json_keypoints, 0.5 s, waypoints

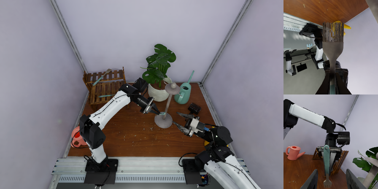R 155 -118 363, 42 88 24, 78 -48 39, 47. L 225 -38 291, -31 -79 -53, 76 -54 36, 9. Camera -116 52 883, 63 0 -78, 0 -100 0
{"right": {"points": [104.8, -223.0, 334.3, 128.9, -101.7, 349.6, 181.6, -134.1, 375.9]}, "left": {"points": [262.4, 56.5, 355.2, 236.3, -46.0, 296.5, 214.1, -30.1, 285.9]}}

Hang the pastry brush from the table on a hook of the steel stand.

{"right": {"points": [102.4, -223.2, 338.4, 126.7, -102.0, 353.0, 178.3, -133.4, 379.3]}, "left": {"points": [248.6, 49.6, 375.6, 217.0, -57.8, 331.2, 201.3, -48.2, 323.6]}}
